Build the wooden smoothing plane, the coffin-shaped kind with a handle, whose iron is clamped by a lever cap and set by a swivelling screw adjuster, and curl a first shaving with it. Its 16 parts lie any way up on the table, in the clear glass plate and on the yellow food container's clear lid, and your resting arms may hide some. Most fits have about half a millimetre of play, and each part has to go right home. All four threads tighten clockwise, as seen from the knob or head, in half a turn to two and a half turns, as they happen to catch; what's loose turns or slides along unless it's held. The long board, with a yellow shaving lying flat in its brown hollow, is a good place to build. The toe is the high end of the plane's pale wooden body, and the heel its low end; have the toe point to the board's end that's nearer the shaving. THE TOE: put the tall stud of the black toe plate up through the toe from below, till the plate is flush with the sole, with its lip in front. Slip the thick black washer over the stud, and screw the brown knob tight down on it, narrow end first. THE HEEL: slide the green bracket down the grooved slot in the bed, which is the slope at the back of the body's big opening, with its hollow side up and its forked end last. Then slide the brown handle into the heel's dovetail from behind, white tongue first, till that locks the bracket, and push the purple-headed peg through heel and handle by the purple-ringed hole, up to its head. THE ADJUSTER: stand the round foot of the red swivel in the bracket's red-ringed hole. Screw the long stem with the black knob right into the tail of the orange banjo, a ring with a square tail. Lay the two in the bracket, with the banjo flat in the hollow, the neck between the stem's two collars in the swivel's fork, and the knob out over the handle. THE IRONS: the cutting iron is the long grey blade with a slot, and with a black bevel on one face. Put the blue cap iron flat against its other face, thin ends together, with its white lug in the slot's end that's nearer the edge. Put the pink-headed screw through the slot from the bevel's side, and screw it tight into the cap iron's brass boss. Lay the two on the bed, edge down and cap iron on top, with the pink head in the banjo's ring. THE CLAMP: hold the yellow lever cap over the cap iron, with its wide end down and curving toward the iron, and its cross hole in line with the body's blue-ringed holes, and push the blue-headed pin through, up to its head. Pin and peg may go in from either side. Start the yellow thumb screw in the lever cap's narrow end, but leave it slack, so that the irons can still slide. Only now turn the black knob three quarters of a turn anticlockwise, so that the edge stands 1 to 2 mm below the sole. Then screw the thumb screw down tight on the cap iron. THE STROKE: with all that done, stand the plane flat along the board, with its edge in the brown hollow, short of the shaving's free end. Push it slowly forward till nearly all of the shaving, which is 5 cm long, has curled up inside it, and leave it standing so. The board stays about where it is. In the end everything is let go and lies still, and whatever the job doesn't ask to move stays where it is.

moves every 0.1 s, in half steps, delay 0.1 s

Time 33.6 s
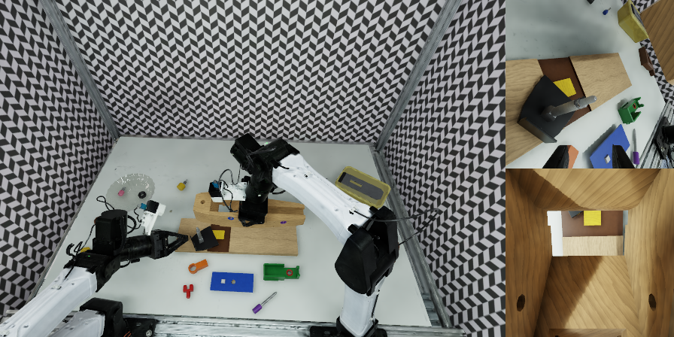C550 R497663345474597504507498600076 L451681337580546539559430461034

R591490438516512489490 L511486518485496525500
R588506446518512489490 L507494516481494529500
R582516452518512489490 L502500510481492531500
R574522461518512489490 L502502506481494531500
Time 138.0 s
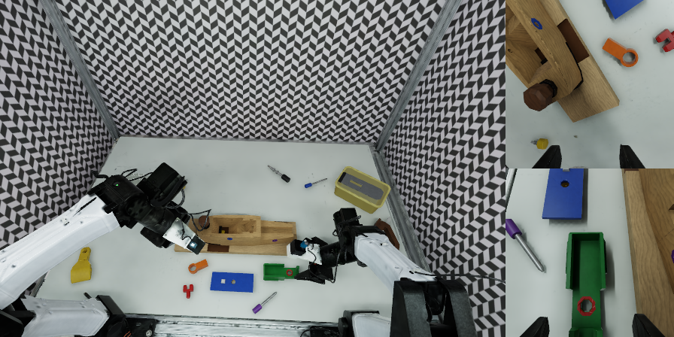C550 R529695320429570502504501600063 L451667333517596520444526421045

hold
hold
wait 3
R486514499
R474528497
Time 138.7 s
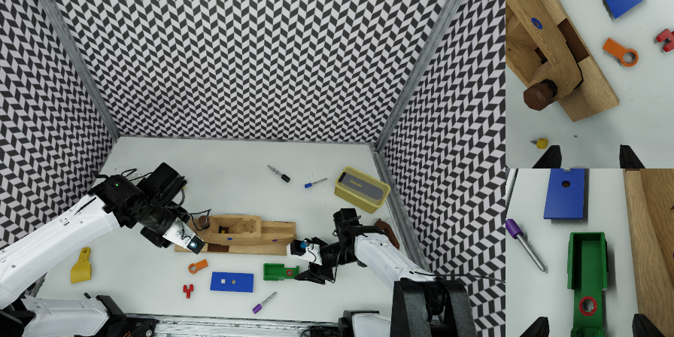C550 R529695320429570502504501600063 L451667333517596520444526421045

R476528497
R482520509
R489514519504504498500
R489514517
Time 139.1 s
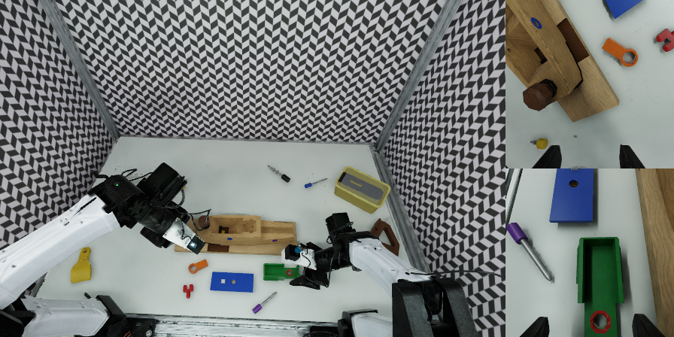C550 R525698318428570500503503600063 L451667333517597520444526421045

R488518511
R488522509
R488522509
R490522510
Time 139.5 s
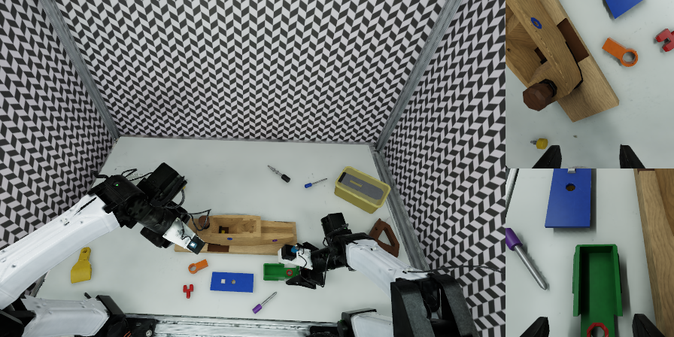C550 R523700318428569500503504600063 L451667333517597520444526421045

R491522512
R491524512504502496500
R491524512504502496500
R491522512506502496500
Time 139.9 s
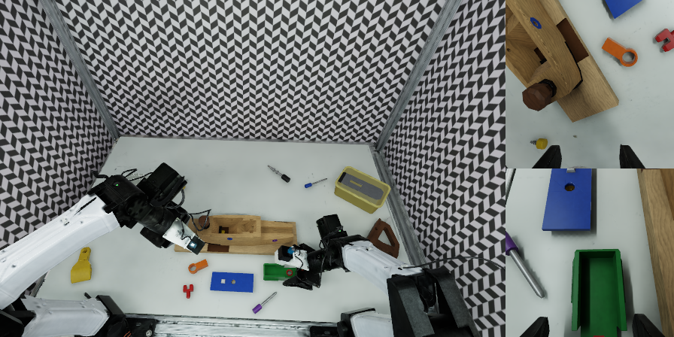C550 R521702318428569499503505600063 L451667333516597520444526421045

R489522513506502496500
R493518512506502496500
R499514514506502496500
R503510514506502496500
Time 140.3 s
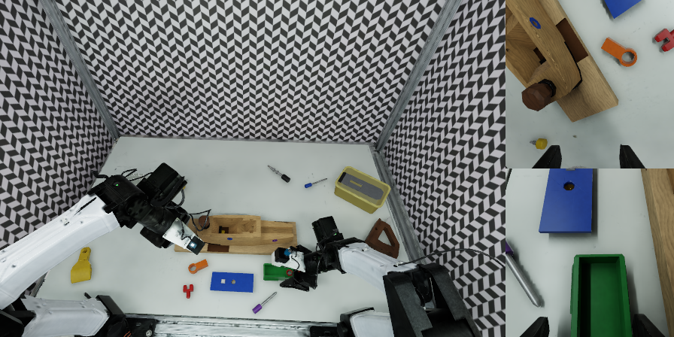C550 R519703318428569500504504600063 L451667333516597520444526421045

R503510512504500496500
R502510510
R502508510
R502504510506500496500
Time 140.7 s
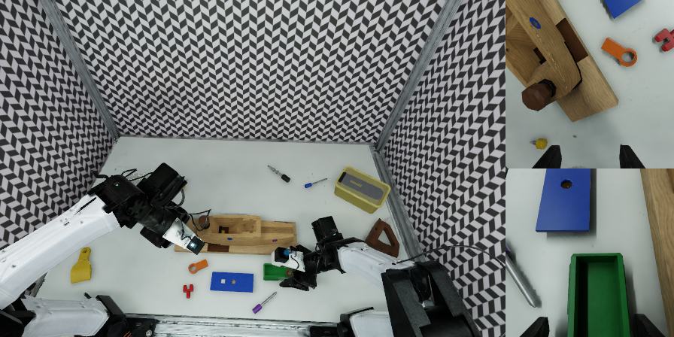C550 R519704319428570500504504600063 L451667333516597520444526421045

R500502508
R500500506
hold
hold
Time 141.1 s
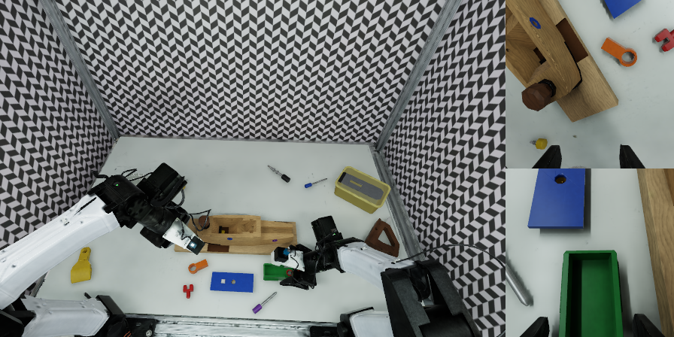C550 R520705320429571501504502600063 L451667333516597520444526421045

R498498500500500500460
R498498500500500502460
R498498500500500502460
R500498500500500502462
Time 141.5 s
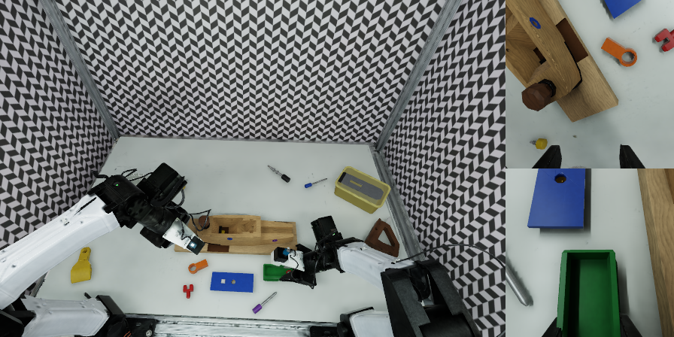C550 R520705320430571501504502600039 L451667333516597520444526421045

R500500500500500502462
R500500500500500502462
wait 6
R498500496
hold
hold
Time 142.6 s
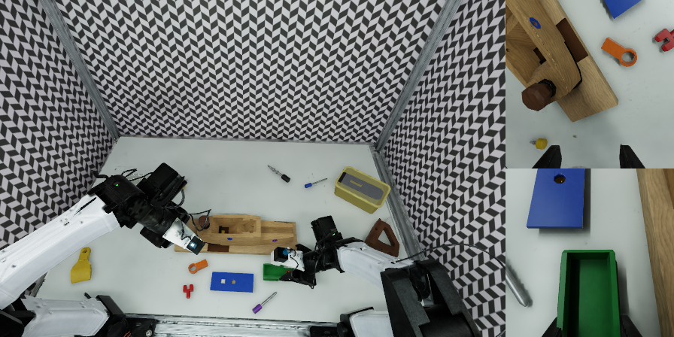C550 R519705320429571502504501600039 L451667333516597520444526421045

hold
R500490498
R500480498
R500452500
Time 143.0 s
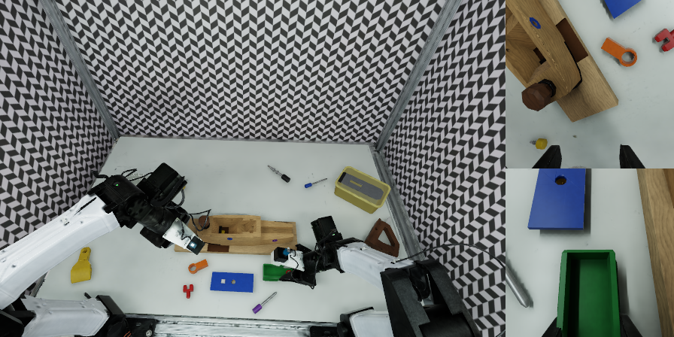C550 R519705319429571501504502600039 L451667333516597520444526421045

R498424504
R497388516500500496490
R499370520496500490490
R501378524487502475490
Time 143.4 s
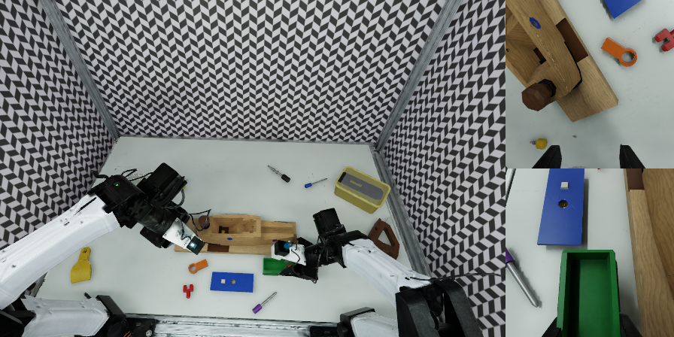C550 R518690323429570503504499600039 L451667333516597520444526421045

R507396524480502461490
R511432524476504449490
R517458527475508441490
R521478529479508437490
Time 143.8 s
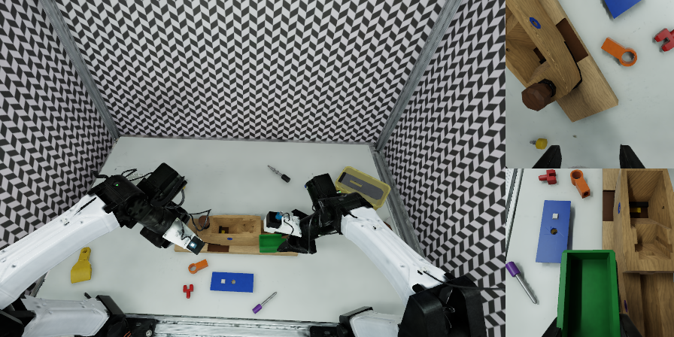C550 R516674331440580498502503600039 L451667333516597520444526421045

R521484533485508435490
R520488539491508434490
R518490541495506434490
R514494543499506434490
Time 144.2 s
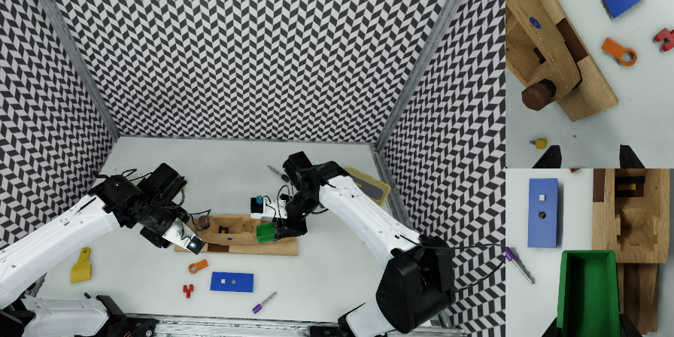C550 R514671339463593494502508600039 L451667333516597520444526421045

R512496546503506434490
R510500542507504438490
R510504536508504446490
R513502527510504454490
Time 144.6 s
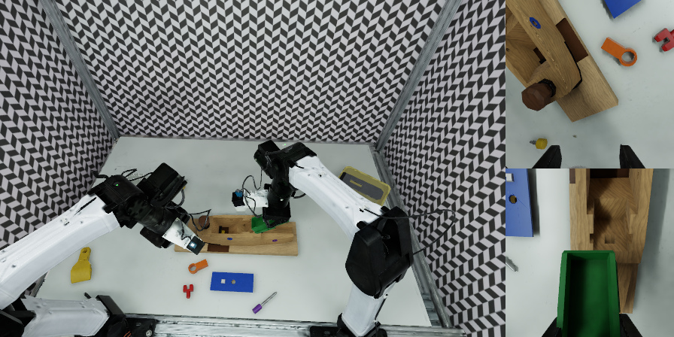C550 R510673346488599495502506600039 L451667333516597520444526421045

R517498521508506462490
R515498515509504470490
R511498514507504476490
R508500510507502480490
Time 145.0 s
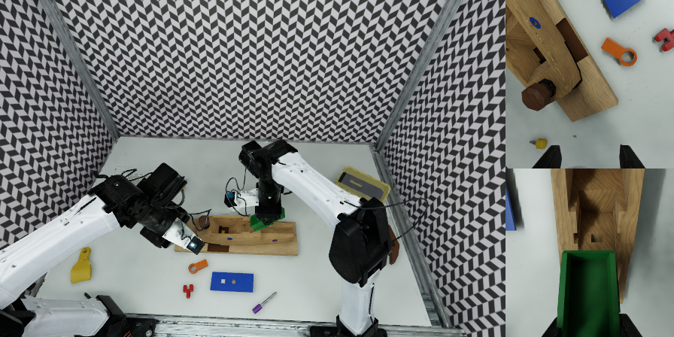C550 R509675348500600496503504600039 L451667333516597520444526421045

R505500512507502482490
R503500512507502484490
R501500514509502484490
R505498512507502486490
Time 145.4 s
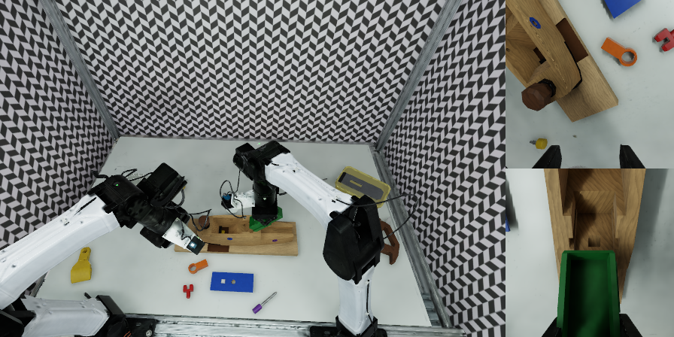C550 R508676349504600497503503600039 L451667333516597520444526421045

R508494510507502488490
R510490510508502490490
R510488510508502490490
R510488510508502490490
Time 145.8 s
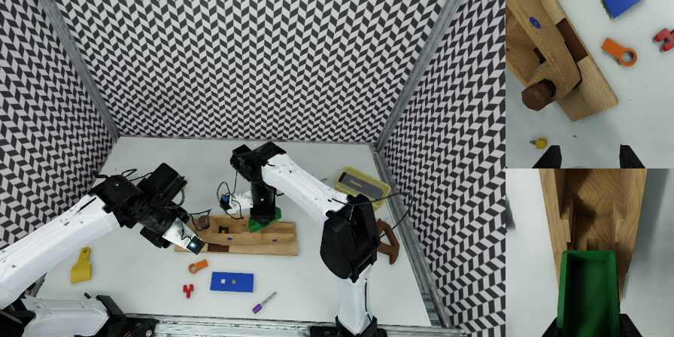C550 R507677349505600497504503600039 L451667333516597520444526421045

R510488508508502492490
R508490506506502492490
R508494502502500494490
R504496500
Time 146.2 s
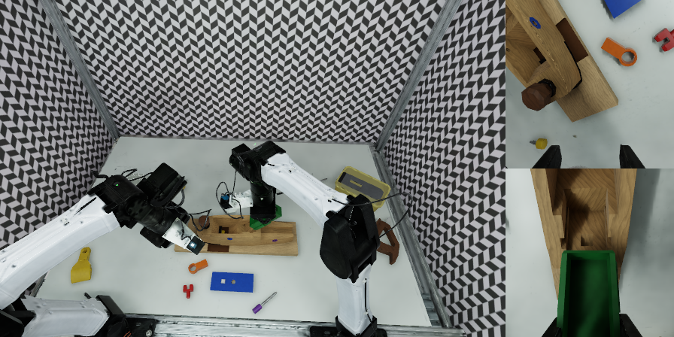C550 R508676350508600500504500600039 L451667333516597520444526421045

hold
hold
hold
hold
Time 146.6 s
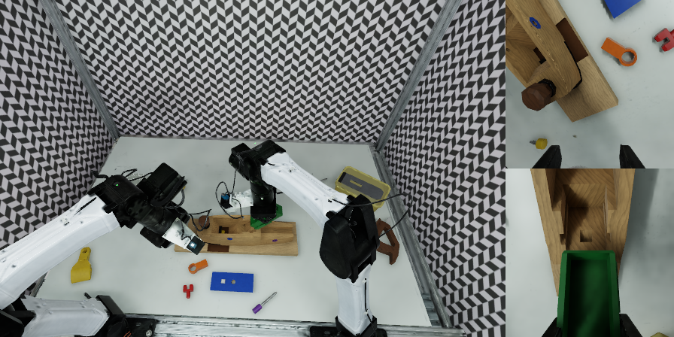C550 R508676350509600499504500600039 L451667333516597520444526421045

hold
hold
hold
R502502498
R502504496498498498490
R502504496
R502504496
R502504496
R504504498
R504504498
R504504498
R504504498
R502504498
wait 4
R498502500
R496504500
R494506500
R492508500
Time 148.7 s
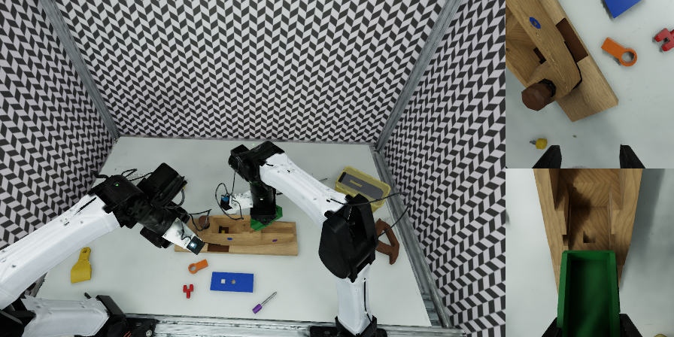C550 R509677350510599499504501600039 L451667333516597520444526421045

R494506500
R494502502
R494500504
R494498506
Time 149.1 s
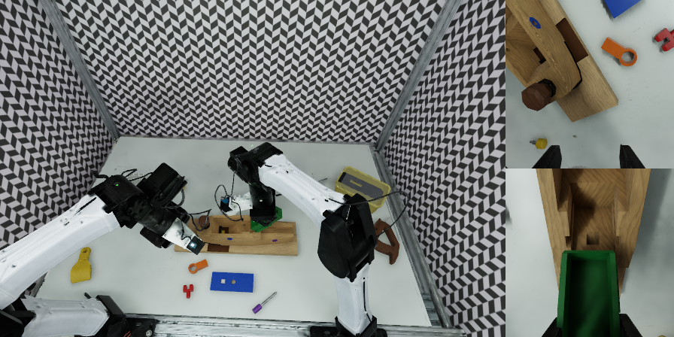C550 R508677349511599498503502600039 L451667333516597520444526421045

R494500506
R494500506
R494498504
R496498502
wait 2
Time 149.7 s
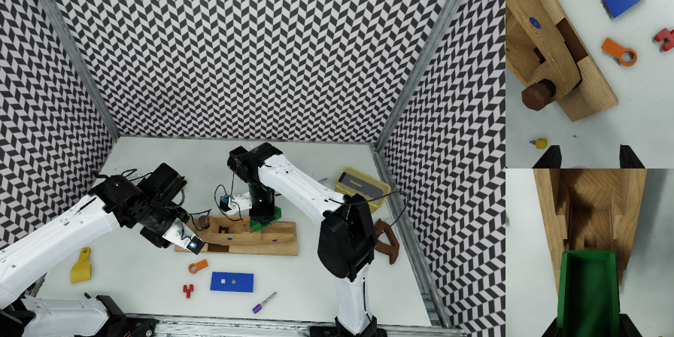C550 R508678349510599499503501600039 L451667333516597520444526421045

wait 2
R498498502
R496496504
R494498504
R492500504
R492502502
R492504502
R492506502
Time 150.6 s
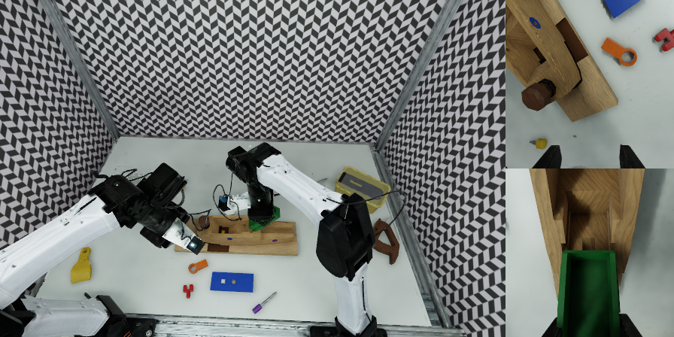C550 R507678350510599499503501600039 L451667333516597520444526421045

R492508502
R494506502
R496502502
hold
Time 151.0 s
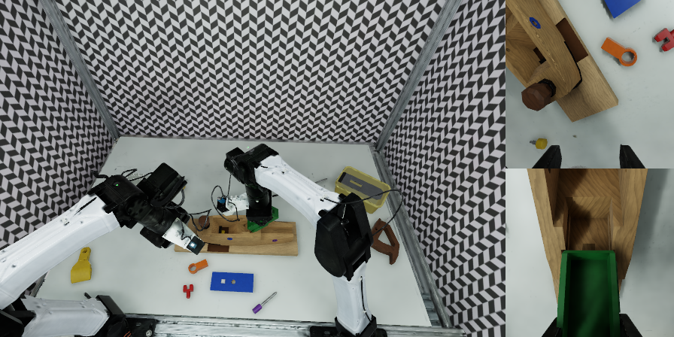C550 R506679350510599499503501600039 L451667333516597520444526421045

hold
R502502504
R506504504
R506504504
R506504504
R502506502
R498510500
R496512498
R496512500
R494514498
